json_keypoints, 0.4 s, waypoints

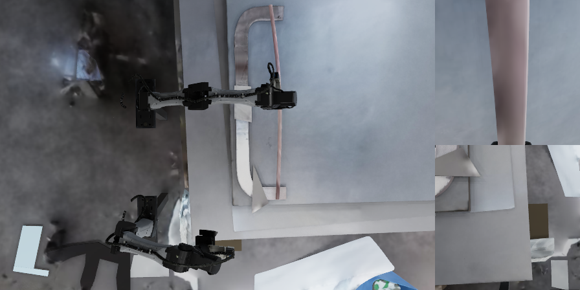R 279 -299 310, 48 1 -88, -2 -100 -2, 92. L 561 240 89, 37 1 -93, 93 0 37, 15. Camera 240 68 2000, 3 0 -100, 100 -2 3
{"right": {"points": [221.6, -299.6, 415.1, 279.8, -242.7, 310.6, 277.8, -354.9, 308.6]}, "left": {"points": [517.2, 239.2, 201.1, 577.6, 240.1, 95.9, 544.6, 239.9, 82.9]}}

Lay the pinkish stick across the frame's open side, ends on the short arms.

{"right": {"points": [221.4, -299.4, 415.1, 279.9, -242.2, 310.6, 277.8, -355.3, 308.8]}, "left": {"points": [521.3, 239.9, 165.6, 575.1, 241.5, 57.9, 556.5, 241.4, 50.4]}}
